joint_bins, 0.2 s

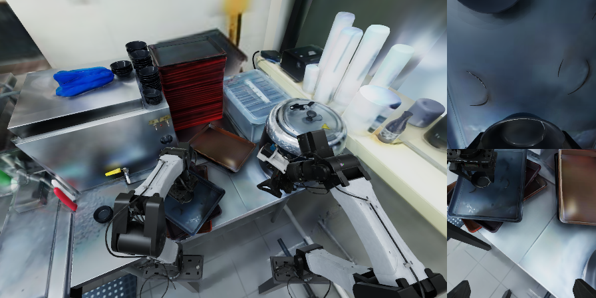R joints 16 63 75 -69 -30 -37, 219 -80 293, 32 62 -72, 89 -46 -1, 86. L joints -6 85 62 -69 1 -65, 237 207 111, -3 0 -100, 85 -52 -2, 61. Camera -122 64 829, 65 -1 -76, 1 -100 2

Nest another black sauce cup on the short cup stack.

128 128 128 128 128 128 235 154 124 127 128 128 155 134
